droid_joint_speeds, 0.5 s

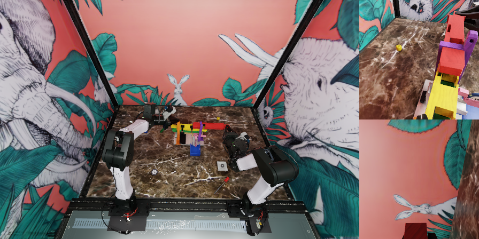R joints 14 98 22 76 11 91, 408 -241 159, 100 1 0, 0 0 -100, 16. L joints -11 111 77 -2 59 32, 441 65 182, 24 -93 -29, -97 -25 1, 0. Camera -129 56 874, 64 -1 -77, 1 -100 1

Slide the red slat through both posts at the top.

[0.10, 0.02, 0.04, -0.02, 0.10, 0.00, 0.86, 0.00, 0.00, 0.01, -0.02, 0.00, 0.01, 1.00]
